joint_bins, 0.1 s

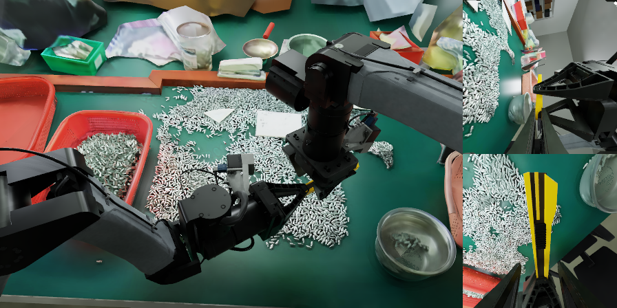R joints 45 122 117 -85 0 101, 288 -113 148, -1 0 -100, -83 -55 1, 55. L joints -63 125 58 67 -6 -82, 274 -93 141, 55 -83 -1, -12 -9 99, 10. Camera -116 -3 687, 65 4 -76, 5 -100 -1

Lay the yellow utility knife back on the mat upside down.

128 128 127 128 128 128 155 128 128 128 129 128 170 0
